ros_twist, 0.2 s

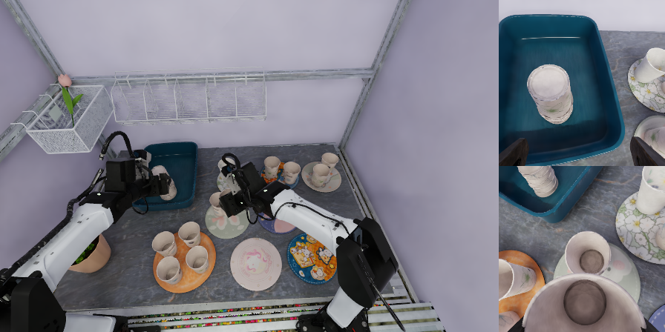R 357 -11 161, 45 49 -75, 60 -79 -16, 69. L 429 236 198, 76 -17 -63, -9 -98 15, 84. Camera -63 -49 818, 65 -4 -76, -6 -100 0

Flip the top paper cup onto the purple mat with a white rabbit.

right_twist: {linear: {x: -0.025, y: 0.012, z: -0.110}, angular: {x: -0.20, y: -0.01, z: 0.11}}
right_gripper: {position: 0.063}
left_twist: {linear: {x: 0.074, y: 0.058, z: -0.094}, angular: {x: 0.11, y: 0.12, z: 0.04}}
left_gripper: {position: 0.084}
